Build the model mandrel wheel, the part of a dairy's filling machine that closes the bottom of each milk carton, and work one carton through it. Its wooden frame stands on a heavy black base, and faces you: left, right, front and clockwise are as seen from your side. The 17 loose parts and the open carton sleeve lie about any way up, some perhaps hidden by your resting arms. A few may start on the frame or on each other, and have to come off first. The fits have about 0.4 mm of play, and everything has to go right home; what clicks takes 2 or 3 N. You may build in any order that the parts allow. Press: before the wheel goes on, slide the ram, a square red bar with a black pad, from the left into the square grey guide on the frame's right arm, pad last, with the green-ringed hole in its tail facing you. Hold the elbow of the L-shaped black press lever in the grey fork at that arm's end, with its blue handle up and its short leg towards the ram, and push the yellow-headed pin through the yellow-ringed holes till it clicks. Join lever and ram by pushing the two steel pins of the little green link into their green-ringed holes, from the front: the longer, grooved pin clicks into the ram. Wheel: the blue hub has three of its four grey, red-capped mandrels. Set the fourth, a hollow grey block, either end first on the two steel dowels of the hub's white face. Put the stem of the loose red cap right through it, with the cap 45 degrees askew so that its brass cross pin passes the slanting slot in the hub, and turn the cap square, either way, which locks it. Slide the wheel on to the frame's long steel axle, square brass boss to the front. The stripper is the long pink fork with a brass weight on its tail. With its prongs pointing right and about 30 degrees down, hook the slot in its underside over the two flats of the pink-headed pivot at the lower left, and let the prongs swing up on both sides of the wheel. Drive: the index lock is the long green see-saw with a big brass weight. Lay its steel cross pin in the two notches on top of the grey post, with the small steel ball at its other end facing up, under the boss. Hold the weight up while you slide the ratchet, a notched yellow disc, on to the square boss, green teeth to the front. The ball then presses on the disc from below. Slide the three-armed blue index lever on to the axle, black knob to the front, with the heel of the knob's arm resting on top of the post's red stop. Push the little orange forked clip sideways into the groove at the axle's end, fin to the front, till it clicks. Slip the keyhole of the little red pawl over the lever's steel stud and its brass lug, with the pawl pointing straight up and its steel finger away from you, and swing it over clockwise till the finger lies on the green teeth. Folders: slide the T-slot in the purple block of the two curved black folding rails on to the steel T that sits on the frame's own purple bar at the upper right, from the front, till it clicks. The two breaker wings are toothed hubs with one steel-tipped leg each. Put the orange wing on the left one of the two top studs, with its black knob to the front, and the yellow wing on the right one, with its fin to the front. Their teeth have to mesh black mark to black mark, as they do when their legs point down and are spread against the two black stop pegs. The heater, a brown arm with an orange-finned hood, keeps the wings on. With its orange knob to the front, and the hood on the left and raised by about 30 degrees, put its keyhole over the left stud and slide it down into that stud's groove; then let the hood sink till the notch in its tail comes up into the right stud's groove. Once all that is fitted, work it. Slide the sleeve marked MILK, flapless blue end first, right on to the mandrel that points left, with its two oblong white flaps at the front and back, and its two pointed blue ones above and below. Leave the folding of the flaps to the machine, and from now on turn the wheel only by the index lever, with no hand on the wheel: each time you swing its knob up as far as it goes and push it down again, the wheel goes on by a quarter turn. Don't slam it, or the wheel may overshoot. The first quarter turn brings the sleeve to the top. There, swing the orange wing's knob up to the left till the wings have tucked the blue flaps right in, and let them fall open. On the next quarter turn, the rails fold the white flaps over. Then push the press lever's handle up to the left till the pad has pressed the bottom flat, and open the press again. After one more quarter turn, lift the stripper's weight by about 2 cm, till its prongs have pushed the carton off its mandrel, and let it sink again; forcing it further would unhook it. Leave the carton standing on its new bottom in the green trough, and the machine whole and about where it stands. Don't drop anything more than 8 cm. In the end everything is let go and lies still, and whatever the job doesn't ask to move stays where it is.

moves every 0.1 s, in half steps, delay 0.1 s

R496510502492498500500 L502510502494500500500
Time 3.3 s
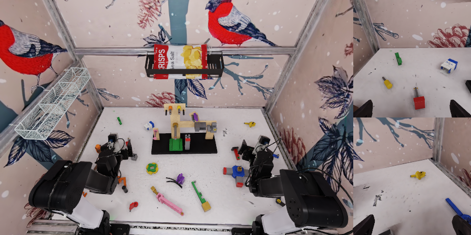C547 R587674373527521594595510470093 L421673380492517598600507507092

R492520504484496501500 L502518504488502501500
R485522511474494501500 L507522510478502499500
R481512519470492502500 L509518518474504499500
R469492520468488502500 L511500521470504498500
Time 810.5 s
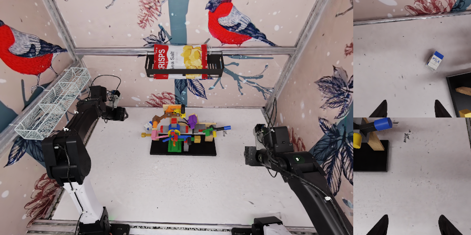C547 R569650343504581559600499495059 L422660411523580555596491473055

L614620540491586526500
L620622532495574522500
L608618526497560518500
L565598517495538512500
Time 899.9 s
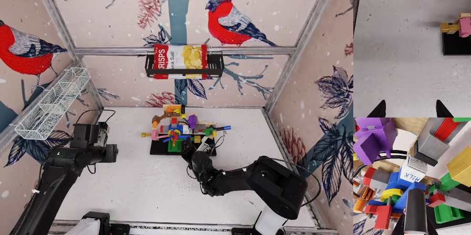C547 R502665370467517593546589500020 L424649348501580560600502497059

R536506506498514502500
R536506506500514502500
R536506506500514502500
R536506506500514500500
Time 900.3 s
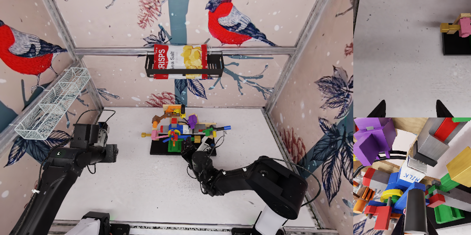C547 R502665370467517593546589500020 L424649348501580560600502497059

R538506506498514500500
R538506506498514500500
R536506506498514500500
R536506506498514500500
R536506506498514500500
R538506506498514500500
R536506506498514500500
R536506506500512500500
R532504504500512500500
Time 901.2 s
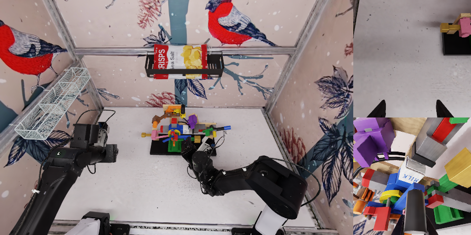C547 R502665371467517593546589500020 L424649348501580560600502497059

R532504504500512500500
R530500504500512500500
R530500504500512500500
R530500504500512500500
R530500504500510500500
R530500504500510500500
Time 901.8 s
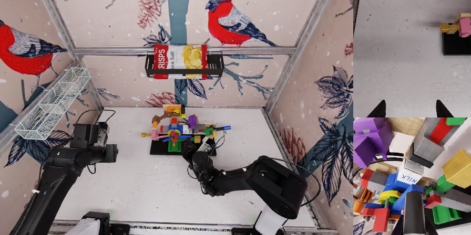C547 R503666371468517593546589499020 L424649348501580560600502497059

R526498505500510502500
R524500505500510500500
R516500503500506498500
R506500502500502498500
R506500502
R514498501500506494500
R520496503500508492500
R522496505500508492500
R524490505499510490500
R526486505499510488500
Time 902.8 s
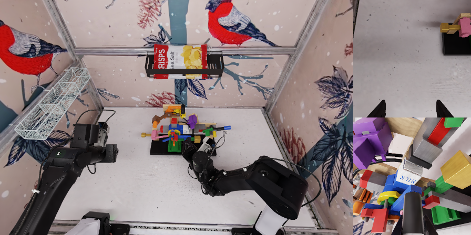C547 R503666371468518593547588499020 L424649348501580560600502497059

R526482505499510490500
R522478507502510492500
R518480507502508494500
R517482509504508496500
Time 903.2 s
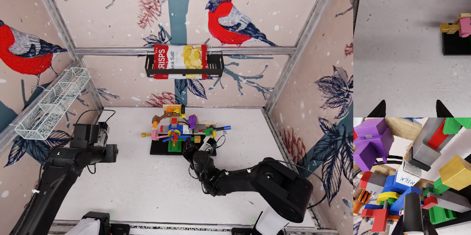C547 R504665370470520593550587497020 L424649348501580560600502497059

R516482507504508496500
R516480507504508498500
R516480507504508498500
R516480507504508498500
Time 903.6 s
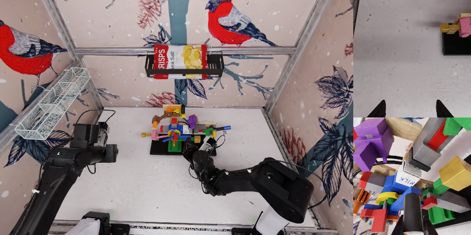C547 R505665370470520593551586497020 L424649348501580560600502497059

R516482507504508498500
R514482507504508498500
R517482509504508498500
R514480507504508498500
R514482507504508498500
R514482507504508500500
R514482507504506500500
R514482507504506500500
R514482507504506500500
R514482507504506500500
R514482507504508500500
R514482507504506500500
R508486506
R506490504
R504490504
